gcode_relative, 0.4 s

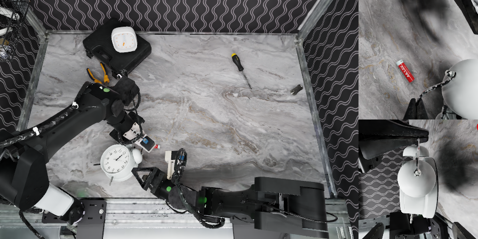R 105 81 115, 45 85 -27, -12 -24 -96, 81. L 221 97 97, -23 -34 -91, -77 63 -4, 5. Camera 0 -28 852, 37 -1 -93, 0 -100 1

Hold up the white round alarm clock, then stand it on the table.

T1 G91 G1 X11.1 Y23.9 Z-6.7 A0.2 B0.1 C-2.0 S81.7
T2 G91 G1 X0.0 Y0.0 Z0.0 A0.0 B0.0 C0.0 S0.0
